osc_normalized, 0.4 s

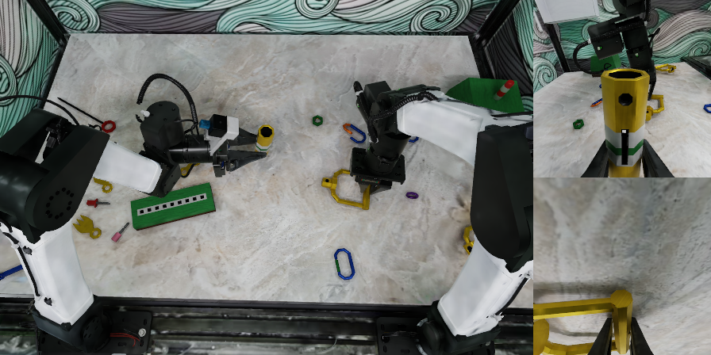R 295 -217 16, -17 4 -98, -17 -99 -1, 15. L 339 15 109, 9 -99 -7, -99 -8 -12, 28. Camera -2 -18 698, 42 3 -91, 2 -100 -2

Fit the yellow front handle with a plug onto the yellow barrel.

[0.080, 0.082, 0.242, 0.138, -0.153, 0.111, 1.00, -0.058, 0.002, 0.024, -0.030, 0.286, 0.007, 1.00]
